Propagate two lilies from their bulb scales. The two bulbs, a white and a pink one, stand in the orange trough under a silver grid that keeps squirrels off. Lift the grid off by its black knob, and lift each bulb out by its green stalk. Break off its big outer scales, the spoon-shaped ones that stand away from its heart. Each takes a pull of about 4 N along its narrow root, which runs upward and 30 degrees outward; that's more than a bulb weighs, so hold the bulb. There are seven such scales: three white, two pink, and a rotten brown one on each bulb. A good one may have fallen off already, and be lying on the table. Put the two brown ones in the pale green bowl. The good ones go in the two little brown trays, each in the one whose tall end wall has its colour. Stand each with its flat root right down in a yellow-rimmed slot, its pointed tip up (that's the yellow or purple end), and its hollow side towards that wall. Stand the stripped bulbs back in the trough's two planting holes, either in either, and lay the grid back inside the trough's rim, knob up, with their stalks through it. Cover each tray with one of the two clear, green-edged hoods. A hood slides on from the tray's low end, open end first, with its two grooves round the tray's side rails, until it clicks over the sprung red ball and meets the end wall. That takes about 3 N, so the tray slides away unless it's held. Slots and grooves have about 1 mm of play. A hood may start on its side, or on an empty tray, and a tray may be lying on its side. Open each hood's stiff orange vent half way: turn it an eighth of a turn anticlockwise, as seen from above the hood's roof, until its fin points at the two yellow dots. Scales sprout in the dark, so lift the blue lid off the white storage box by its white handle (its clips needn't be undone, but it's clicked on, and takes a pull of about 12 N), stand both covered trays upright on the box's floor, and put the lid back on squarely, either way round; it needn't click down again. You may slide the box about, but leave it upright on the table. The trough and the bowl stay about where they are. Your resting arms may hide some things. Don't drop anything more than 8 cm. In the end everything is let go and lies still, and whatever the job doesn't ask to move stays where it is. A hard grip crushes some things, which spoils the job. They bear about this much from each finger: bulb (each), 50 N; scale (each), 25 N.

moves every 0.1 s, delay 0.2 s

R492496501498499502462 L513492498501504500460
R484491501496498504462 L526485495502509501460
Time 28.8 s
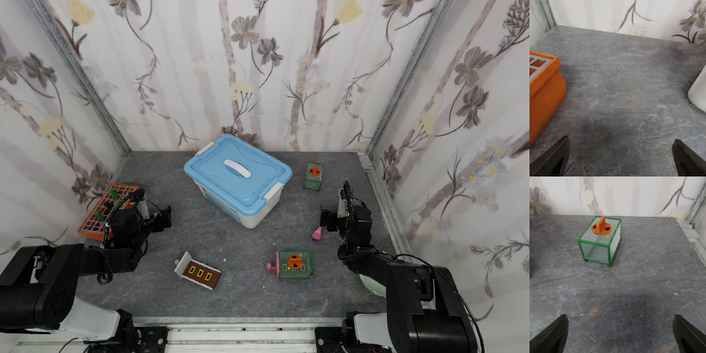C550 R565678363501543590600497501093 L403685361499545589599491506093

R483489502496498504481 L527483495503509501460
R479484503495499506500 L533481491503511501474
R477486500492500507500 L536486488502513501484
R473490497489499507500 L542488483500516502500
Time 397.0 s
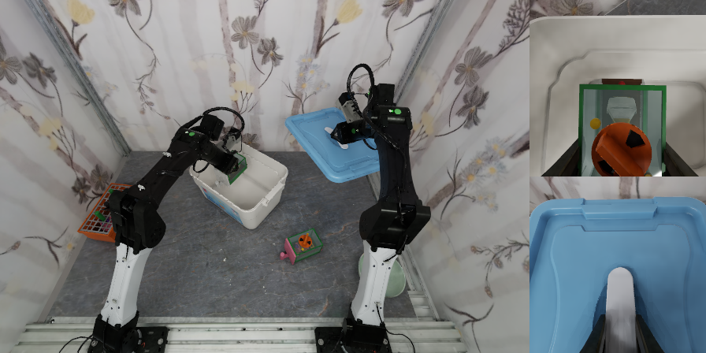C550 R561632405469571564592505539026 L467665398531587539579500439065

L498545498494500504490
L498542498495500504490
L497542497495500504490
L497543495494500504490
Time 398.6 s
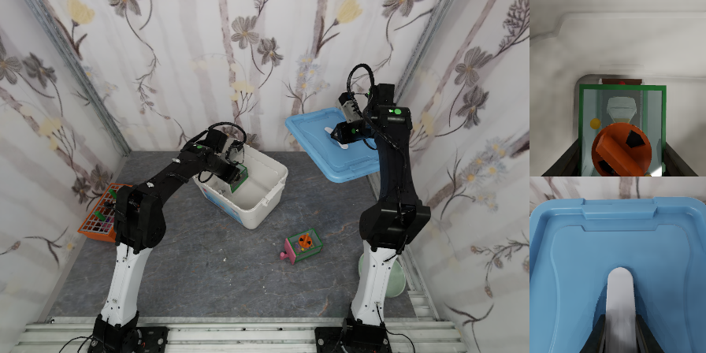C550 R561632405469571564592505539026 L467680399530587538579499439065

L496520493495500503490
L497511494497501502490
L499503496
L499502496
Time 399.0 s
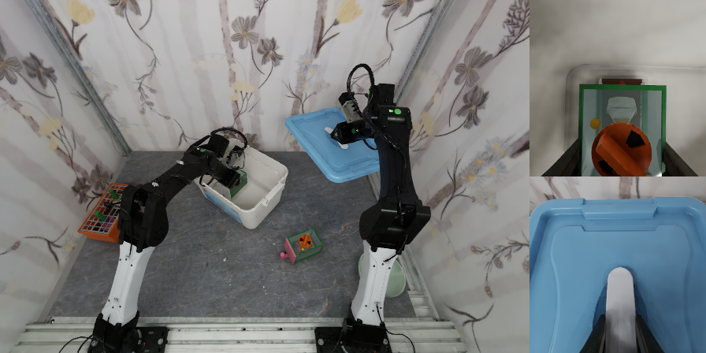C550 R561632405469571564592505539026 L466686398528590534579499439065

L499502496
L499502496
L499502496
L499502496
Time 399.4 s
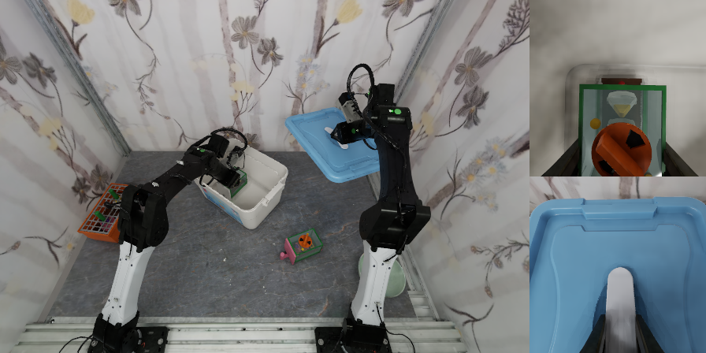C550 R561632405469571564592505539026 L466686398528590534579499438065

L499502497
L499502497
L499502497
L499502497
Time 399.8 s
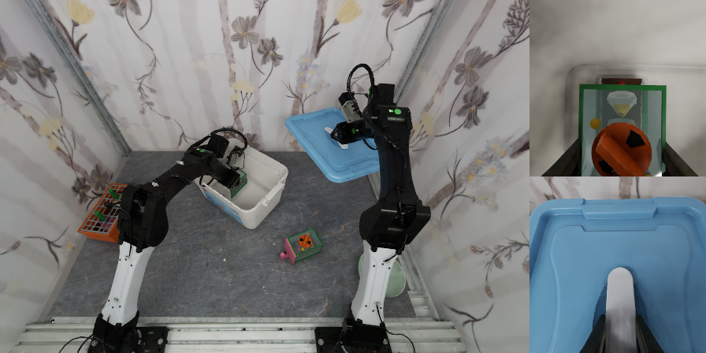C550 R561632405469571564592505539026 L466686398528590535579499438065

L499502497
L499502497498500501518
L499502497498500501518
L499501497499500501514
L501500500
L501499502
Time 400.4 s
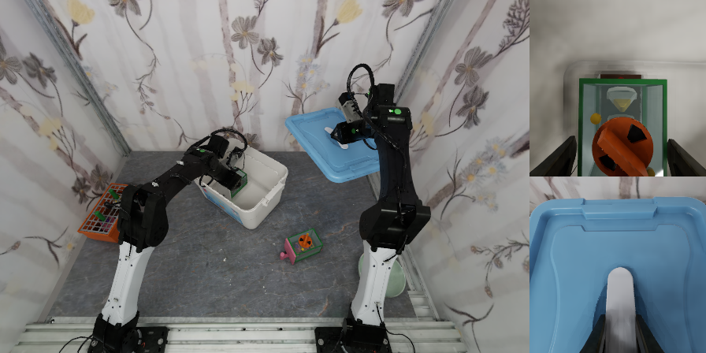C550 R561632405469571564592505539026 L466687396527591533578499438082

L501497504
L501491504
L500485504
L501472504
L501462503
